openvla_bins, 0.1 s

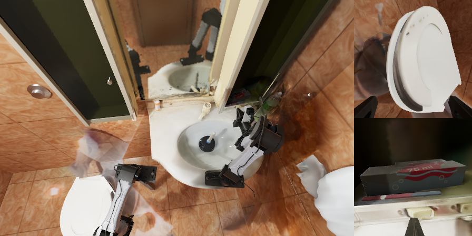R 351 -44 960, -16 -83 53, 99 -12 11, 0. L -421 684 1061, -76 34 56, -62 -64 -45, 90. Camera 931, 2 -46 -89

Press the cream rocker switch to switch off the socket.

128 127 128 128 128 128 1 128 128 128 128 128 128 249
